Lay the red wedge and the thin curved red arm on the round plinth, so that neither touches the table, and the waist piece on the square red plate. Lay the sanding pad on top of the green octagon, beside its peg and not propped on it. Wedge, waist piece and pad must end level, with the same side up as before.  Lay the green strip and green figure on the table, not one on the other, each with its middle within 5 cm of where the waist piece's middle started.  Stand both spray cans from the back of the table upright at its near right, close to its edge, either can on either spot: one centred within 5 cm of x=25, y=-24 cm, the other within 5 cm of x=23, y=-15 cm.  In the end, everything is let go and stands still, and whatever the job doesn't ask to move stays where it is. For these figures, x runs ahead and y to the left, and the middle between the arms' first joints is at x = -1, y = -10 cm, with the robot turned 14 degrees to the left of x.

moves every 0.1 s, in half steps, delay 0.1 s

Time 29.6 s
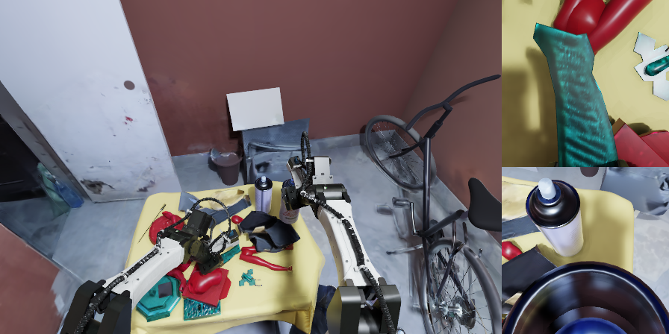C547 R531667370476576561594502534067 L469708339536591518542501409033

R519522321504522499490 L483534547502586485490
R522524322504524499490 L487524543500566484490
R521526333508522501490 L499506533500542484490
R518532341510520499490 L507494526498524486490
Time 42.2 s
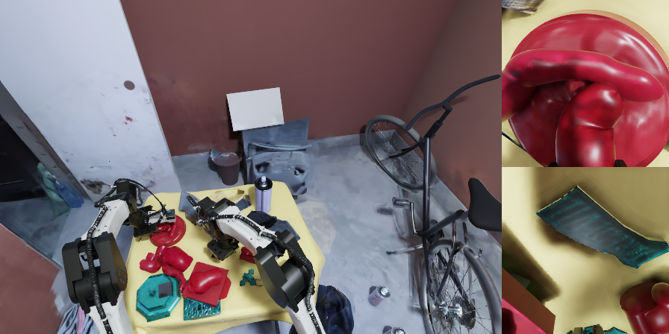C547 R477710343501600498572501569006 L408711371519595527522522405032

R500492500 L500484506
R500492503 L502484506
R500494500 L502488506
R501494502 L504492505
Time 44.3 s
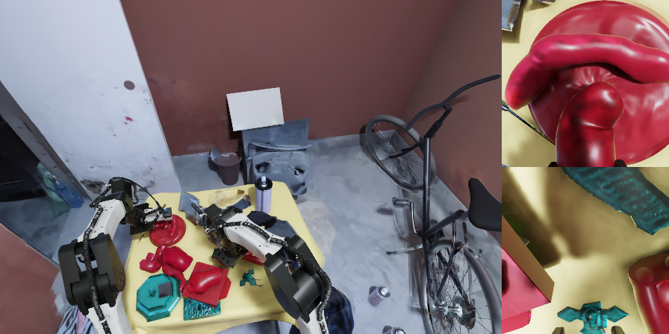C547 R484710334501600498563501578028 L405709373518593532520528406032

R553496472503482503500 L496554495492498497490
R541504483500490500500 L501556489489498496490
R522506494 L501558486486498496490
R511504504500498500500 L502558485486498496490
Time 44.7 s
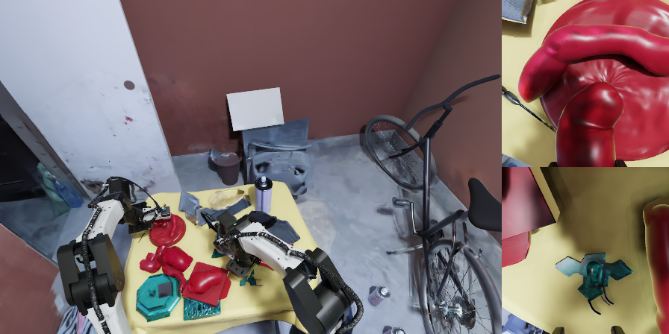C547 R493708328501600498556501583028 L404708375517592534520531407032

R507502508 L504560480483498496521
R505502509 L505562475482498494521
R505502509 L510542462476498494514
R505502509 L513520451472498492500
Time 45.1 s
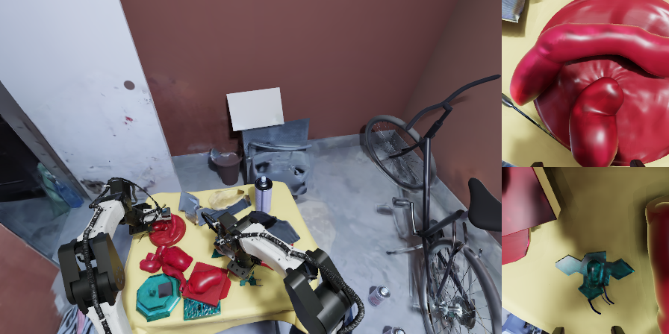C547 R493708327501600498556501583028 L404710374518593533520529407051

R505502506 L514470446474498491500
R503502503 L514422443478500493500
L511396448489500496500
L511386445497500500500
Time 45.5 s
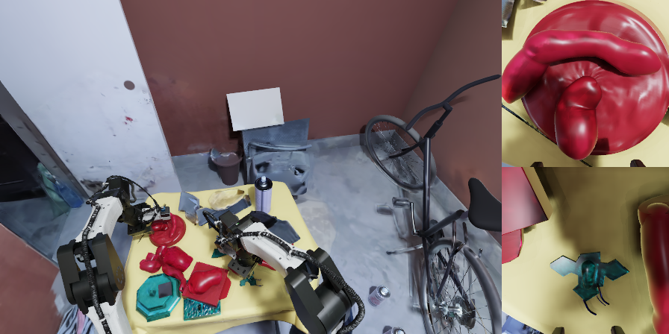C547 R493708328501600498556501583028 L405705371520594526521522405051

L506404452501498502500
L501424467505498503500
L499460480
L498484483
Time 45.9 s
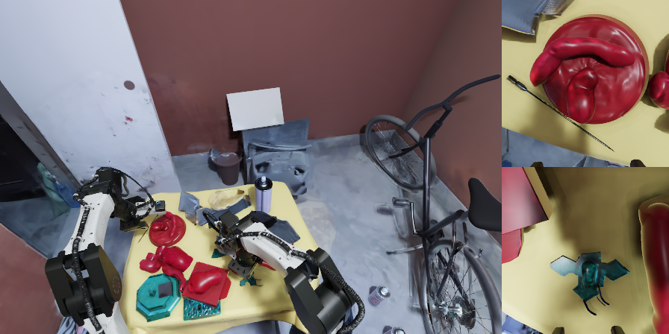C547 R493708328501600498556501583028 L406691367519593530521526406051

L498492486
L498492486
L498492486
L498492486
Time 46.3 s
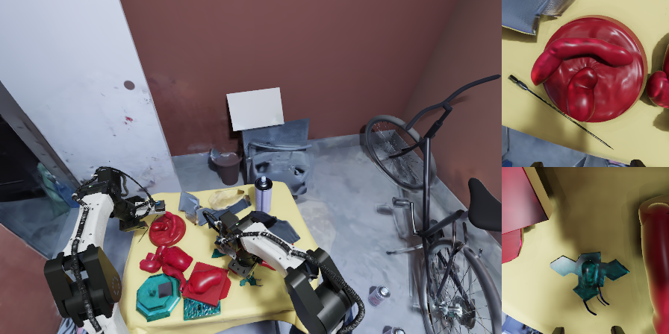C547 R493708328501600498556501583028 L406690366519594530521526406051

L498492489
L498492491
L499490496
L499492498
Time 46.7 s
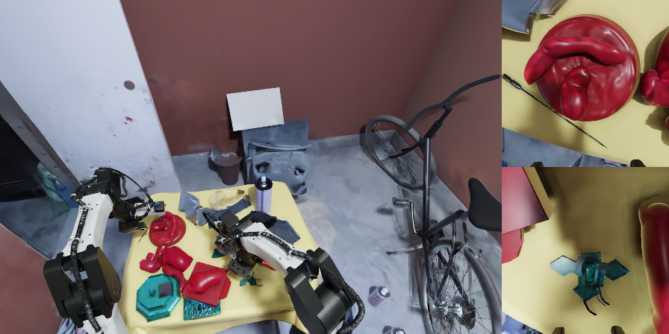C547 R493708328501600498556501583028 L406690365519594528521524405051

L497494500
hold
hold
hold
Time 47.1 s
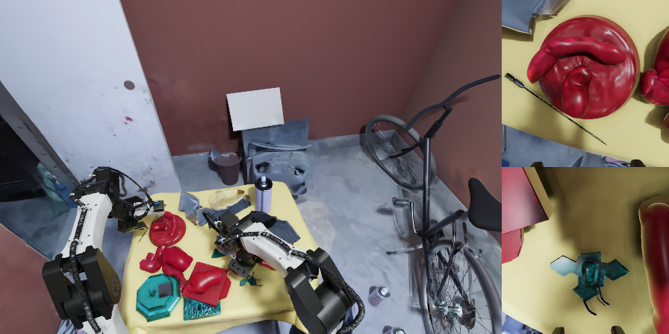C547 R493708328501600498556501583028 L406689365519594529521525406051

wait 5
R489518515507502505500
R477536531512502511500
R478566527511502509500
R484588522507502505500
R497584505499502498500
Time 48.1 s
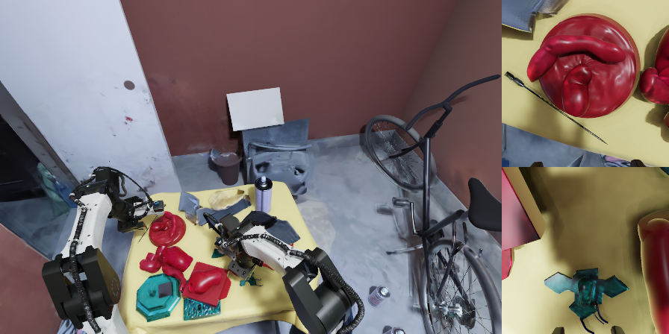C547 R492713330498600502556500583028 L406689365518594529521525406051

R505570496493502495500
R505540496495502497500
R503522497
R502518499
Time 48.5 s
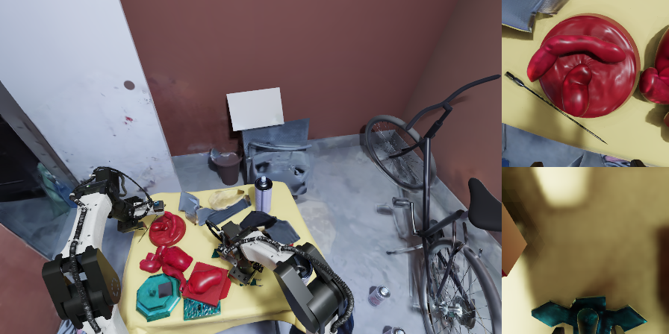C547 R493722329499600500556500583028 L406689365518594529521525406051

R503516497496502495500
R502514499
R502514499
R500516500497502497480
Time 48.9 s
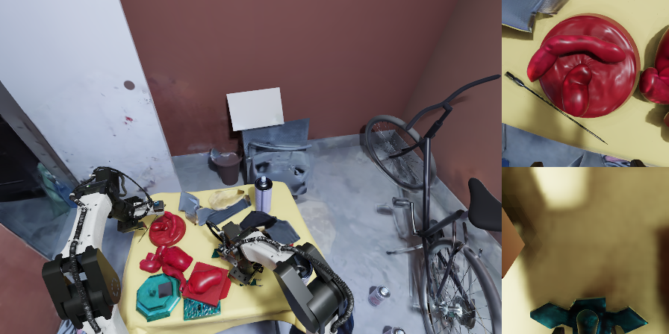C547 R493722329499600500556500583028 L406689365518594529521525406051

R500516500497502497480
R498514501497502497490
R500512500
R500512500
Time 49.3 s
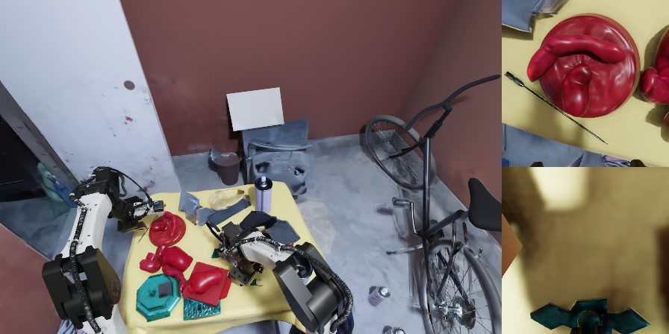C547 R493722329500600500556501583008 L406689365518594529521525406051

R500512500
R500512500
R500512500
R500512500
R500512500
R500512500
R500512500
R500512500
R500512500
R500512500
R500512500497500497512
R500514500497500497512
R500514500497500497507
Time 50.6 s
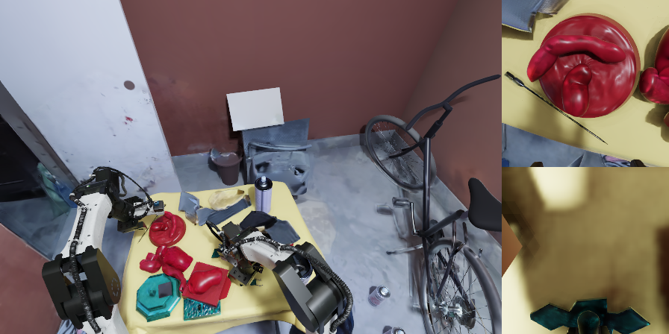C547 R493723329500600499556501583015 L406689365518594529521525406051

R498504501
R498504501
R498504501
R498504501
R498504501
R498504501
R498504501
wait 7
R500504500500500500489
R500502500500500500489
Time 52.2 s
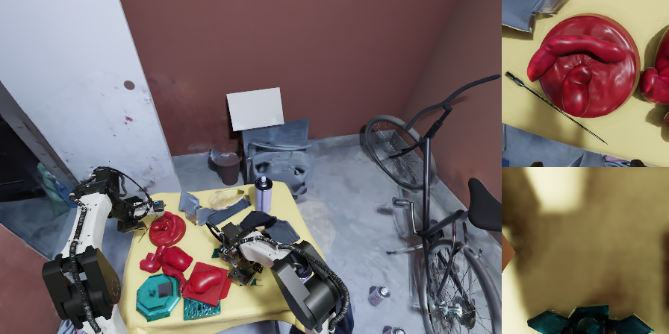C547 R494724329501600499557500582016 L406689365518594529521525406051

R499504498498500501494
hold
hold
hold
R499504498498500501504
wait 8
R514482480489500494500
R530460458481502487500
R524412461478508487500
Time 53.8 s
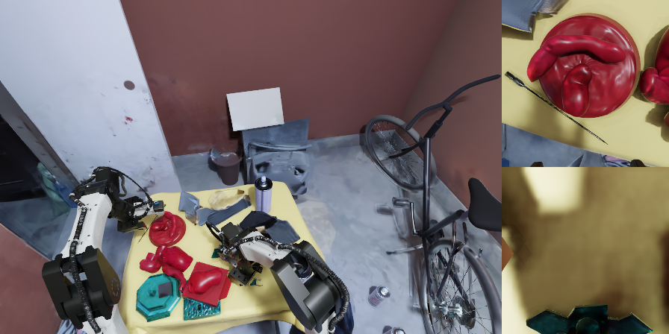C547 R494724328502600498557501582011 L406689365518594529521525406051

R514364464477514488500
R462366512482528500500
R426390540482538507500
R411448553482536510500
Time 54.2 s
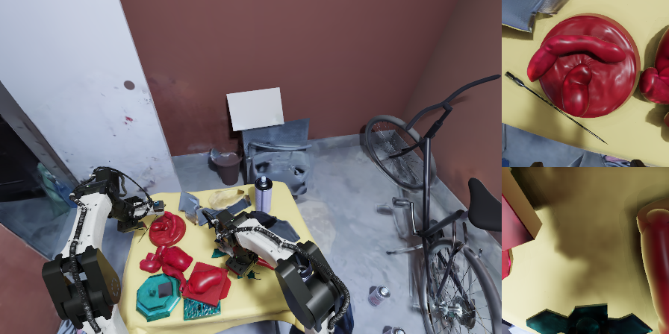C547 R490709332503600494563503578011 L406689365518594529521525406051

R414490554481532509500
R449508526486518505500
R473508508493508504500
R495492488494502502500
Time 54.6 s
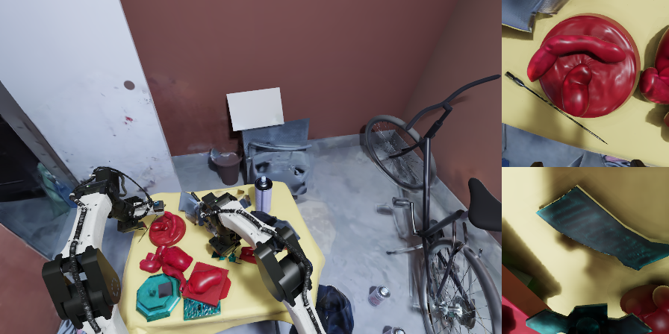C547 R477711344498599490572508568011 L406689365518594529521525406051

R495482488
R495482488
R495482488
R495482488
R496482490
R498482491
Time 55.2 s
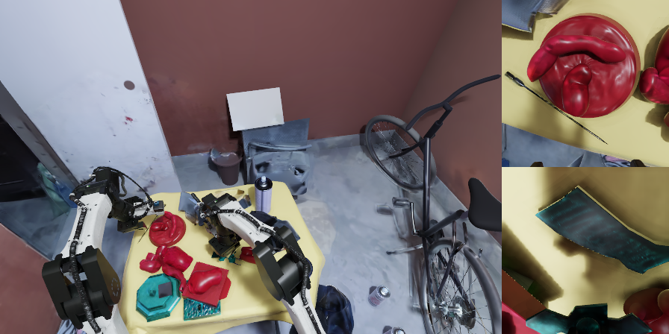C547 R477711343498599489573509568011 L406689365518594529521525406051

R499482493
R499482496
R497484500
R497486503
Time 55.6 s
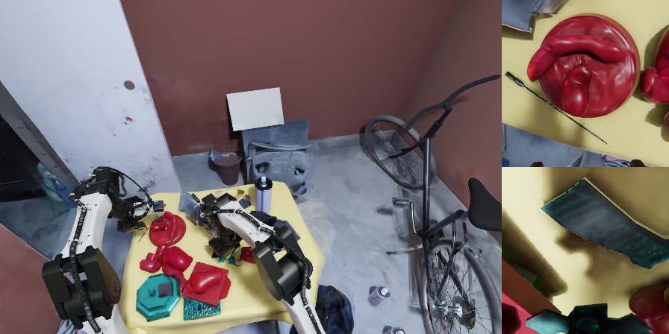C547 R477711342498599487573511568011 L406689365518594529521525406051

R498488501
R498490501
R498490501
R500492503
R500492503
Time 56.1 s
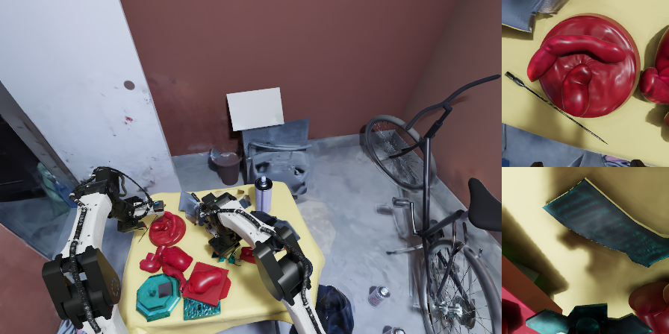C547 R477710342498599487573511567011 L406689365518594529521525406051

R500496503
hold
hold
hold
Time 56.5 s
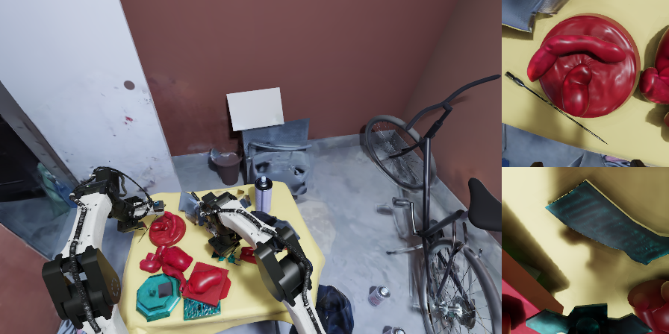C547 R477709342497599488573511568011 L406689365518594529521525406051

R491522511507500505500
R481542524511500509500
R485568519509500508500
R492588509505500503500
R500584497500500500500
R505574493497500497500
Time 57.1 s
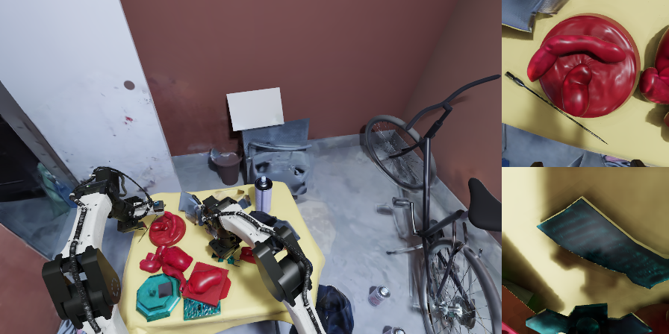C547 R476715343495599490573510568011 L406689365518594529521525406051

R506558495495500497500
R508550493493500495500
R508546493493500495500
R506546492493500495500
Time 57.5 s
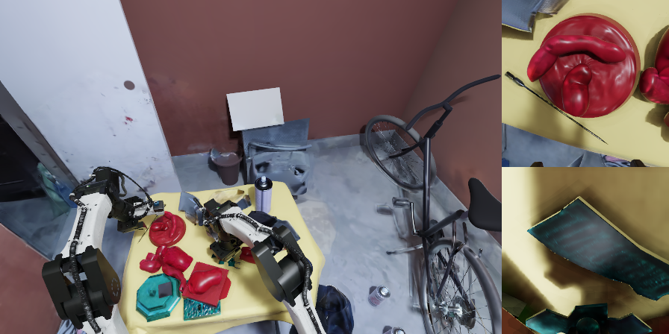C547 R476718343495599491573510568011 L406689365518594529521525406051

R508546488492500494514
R512546484491500492512
R520528474485500489507
R526510466483500486500
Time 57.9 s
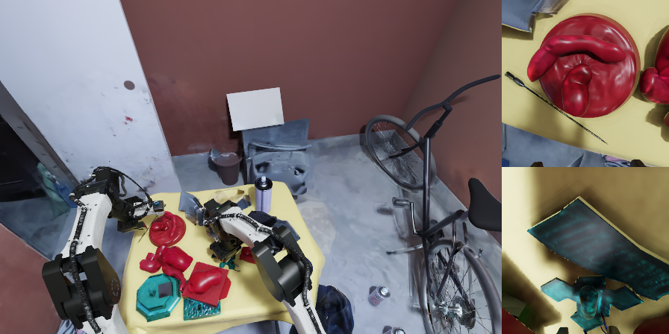C547 R476718343495599490573510568023 L406689365518594529521525406051

R525462480489502491500
R518418506499504498500
R518384566529514518500
R528366614550524533500
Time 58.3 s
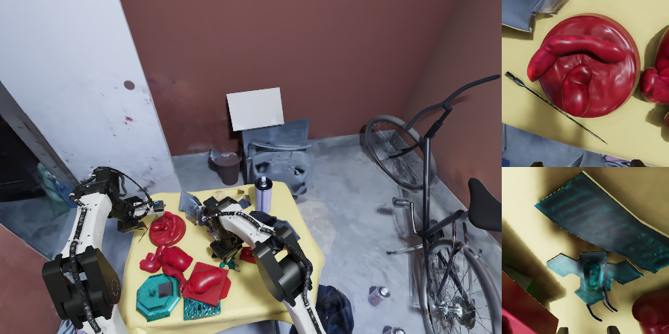C547 R477711342496599489573511567023 L406689365518594529521525406051

R561378646565536539540
R575398671575544541540
R586426666574546533540
R591438662572546528532
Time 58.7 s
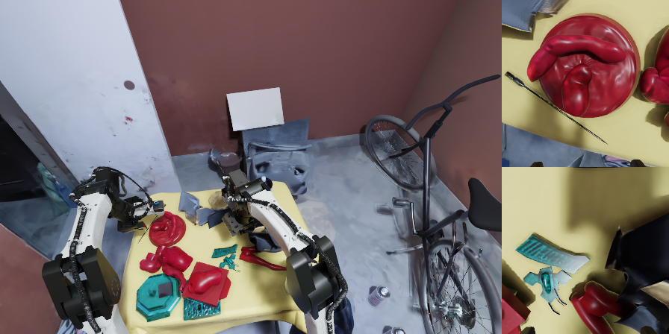C547 R488689361477595521583508555067 L406689365518594529521525406051

R592442651571544520522
R594436644571544518506
R582446619561538513500
R573456599552532508500
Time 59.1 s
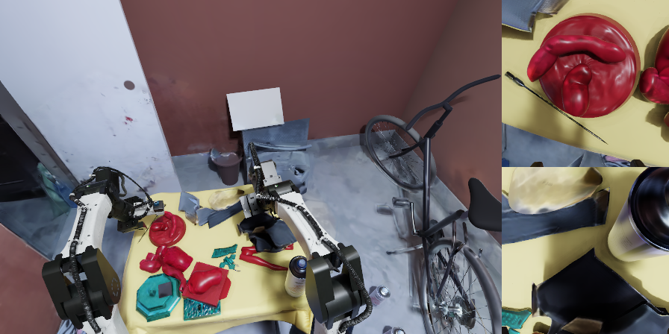C547 R504681378476583551593504537093 L406689365518594529521525406051

R552478569535522504500
R538496544521516500500
R525500531516510500500
R517500525514508498500
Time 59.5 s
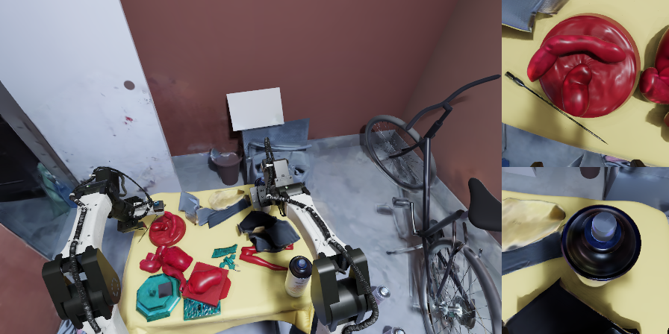C547 R511678385480576562596503528093 L406689365518594529521525406051

R514498525514508498500
R514496525514508498500
R514494525513508499500
R511496525513506499500
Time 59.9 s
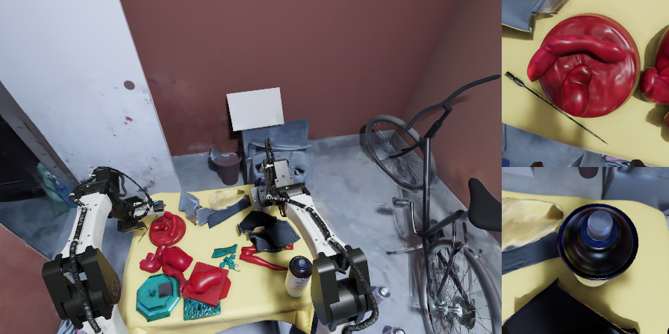C547 R511679385480576562596502527093 L406689365518594529521525406051

R510494523513506499500
R507492520511504501500
R504490517508502501500
R501490513507500502500
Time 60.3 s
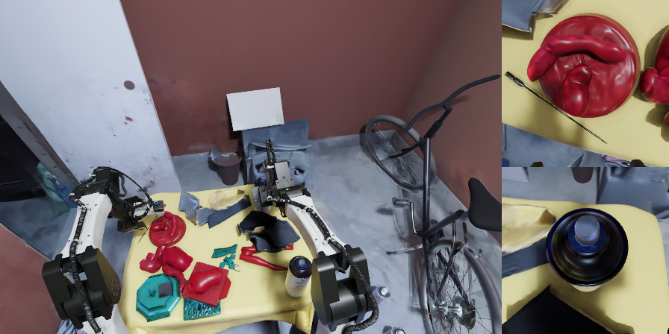C547 R513679387482574565597501525093 L406689365518594529521525406051

R498494507
R497498503
hold
R499504498
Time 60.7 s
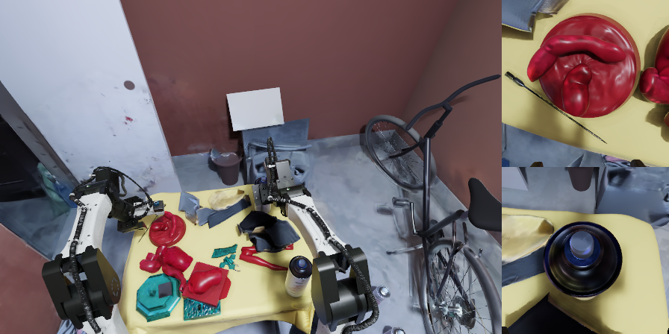C547 R513678388482572567597501525093 L406689365518594529521525406051

R499504498
R497504497
R497504497
R499504498
R499504498
R499504498
R499504498
R493508514503500500500
R489510530507500502500
R482538555507500502500
R475570575
R475590578499498498500
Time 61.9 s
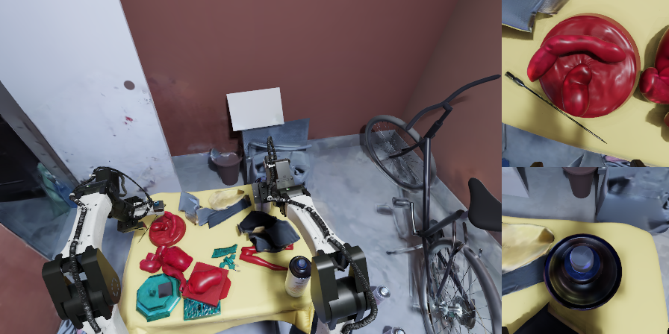C547 R512679392482570569597501525093 L406689365518594529521525406051

R475580572497498500500
R479540558503498500500
R481510548506500500500
R485498534507500502500
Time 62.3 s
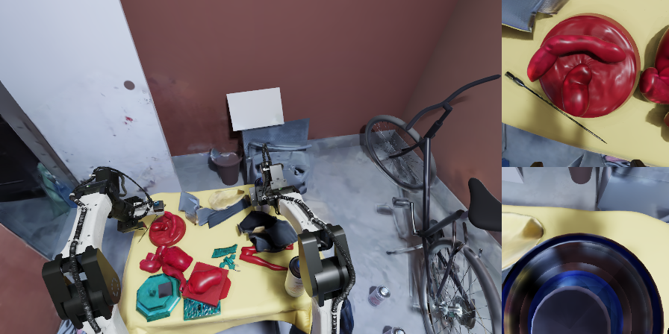C547 R510694399483574565597501525093 L406689365518594529521525406051

R485498526
R487506519
R489506518
R489508518
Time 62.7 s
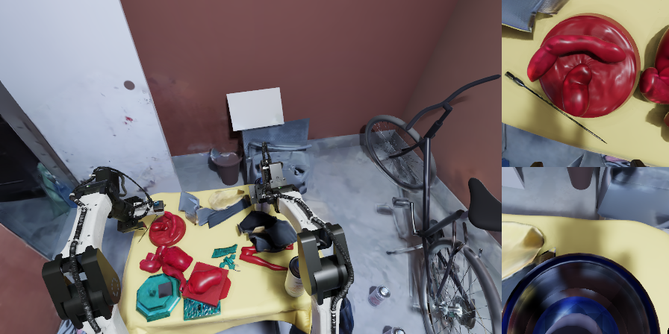C547 R510693400482573567597501525093 L406689365518594529521525406051

R489508518
R489508518500498500463
R489508515500498500463
R493508504499498498481
R499512493495500497490
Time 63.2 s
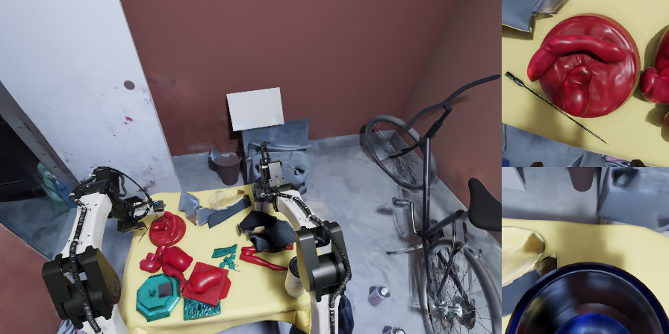C547 R509693402482572567597501525067 L406689365518594529521525406051

R506506482488500495490
R509498471481500493490
R513460463475502493490
R513422457472502492490
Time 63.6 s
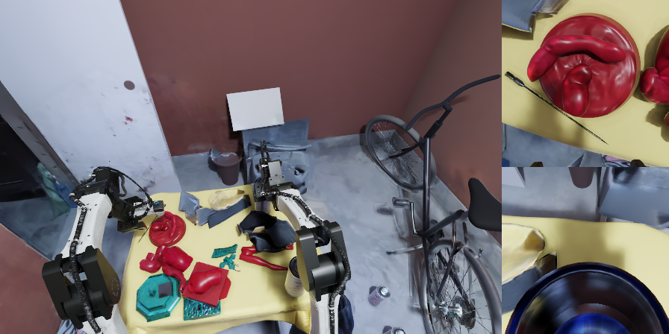C547 R509693401482575564597501525067 L406689365518594529521525406051

R510372472485502495490
R508338488497504497490
R505336469511508501490
R505352445515512502490
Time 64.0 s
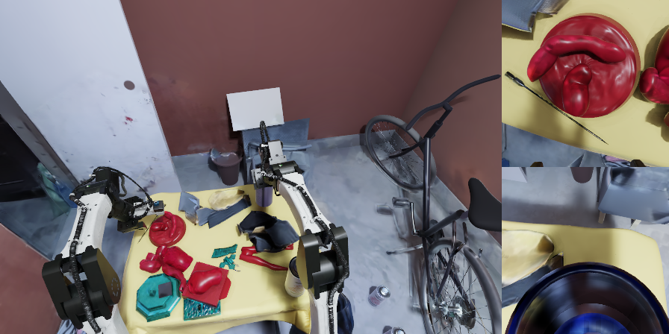C547 R509672401483576563597501525067 L406689365518594529521525406051

R505406390511514501490
R502416353514514504490
R505432320517516504490
R508436326521518506490
